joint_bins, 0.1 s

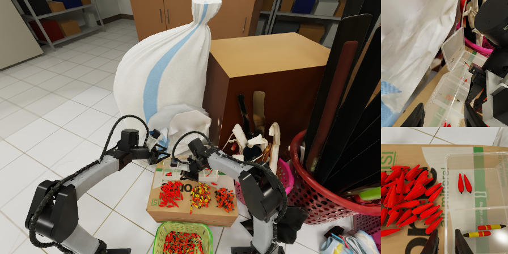R joints 33 109 77 -34 -31 -48, 317 -4 43, 1 61 -79, 100 -4 -2, 21. L joints -17 95 66 -10 44 15, 383 70 150, 33 -83 -45, -86 -46 21, 47. Camera -91 -52 800, 70 0 -71, -1 -100 -2

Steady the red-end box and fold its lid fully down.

126 123 129 121 127 126 60 123 126 127 131 117 130 126
